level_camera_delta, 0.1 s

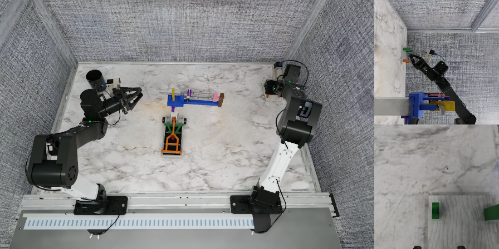R 428 864 703, -3 73 68, 100 0 3, 29. L -176 702 531, 83 2 55, 2 -100 0, 28. Camera 923, 2 87 48, 100 -2 0

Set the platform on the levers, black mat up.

R497498518504500500499 L500500500500500500501
